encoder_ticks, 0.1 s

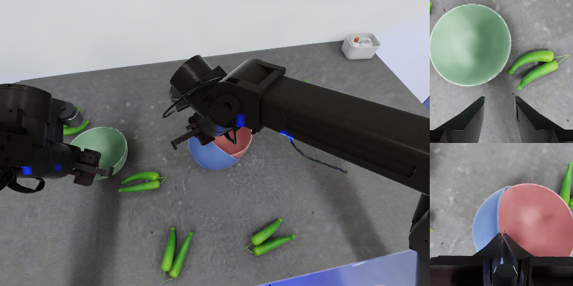R joints 41 118 109 -51 17 14, 422 -12 170, 52 9 -85, 35 -93 11, 0. L joints -9 87 77 -50 1 15, 374 237 174, 44 -9 -89, -40 -91 -10, 28. Camera 75 35 607, 57 -11 -81, -18 -98 0
2511,3396,3287,1465,2236,2202,0,1943,3043,2922,1476,2054,2218,28

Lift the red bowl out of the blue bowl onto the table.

2492,3383,3273,1462,2221,2198,14,1957,3075,2946,1490,2053,2218,28
